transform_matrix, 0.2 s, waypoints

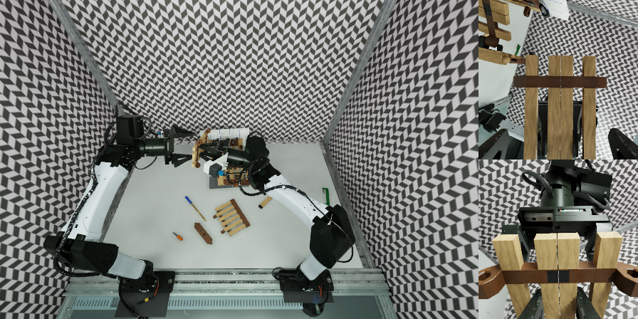R 320 73 410, 19 97 13, 33 -19 93, 25. L 344 108 406, 30 -91 -28, 34 -17 92, 83. Camera -113 -59 887, 63 1 -77, 0 -100 -1
right matrix: -0.926 0.329 0.187 0.320 0.130 -0.188 0.974 0.073 0.355 0.926 0.131 0.410; gripper: 0.025
left matrix: 0.892 0.339 0.299 0.344 0.372 -0.175 -0.912 0.108 -0.257 0.925 -0.282 0.406; gripper: 0.083

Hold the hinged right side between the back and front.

right matrix: -0.925 0.330 0.187 0.320 0.129 -0.188 0.974 0.073 0.357 0.925 0.131 0.410; gripper: 0.000
left matrix: 0.898 0.323 0.299 0.340 0.370 -0.184 -0.911 0.111 -0.240 0.928 -0.284 0.410
